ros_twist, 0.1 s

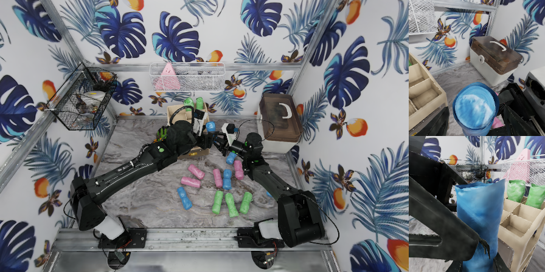R 353 -94 291, 47 88 2, 88 -47 -1, 26. L 351 -82 338, 69 -66 -29, -64 -75 19, 67. Camera -116 -58 886, 62 0 -78, 0 -100 0

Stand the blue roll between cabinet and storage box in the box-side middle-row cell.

right_twist: {linear: {x: 0.000, y: 0.000, z: 0.000}, angular: {x: 0.00, y: 0.00, z: 0.00}}
right_gripper: {position: 0.000}
left_twist: {linear: {x: 0.011, y: -0.015, z: -0.004}, angular: {x: 0.00, y: 0.00, z: 0.00}}
left_gripper: {position: 0.064}
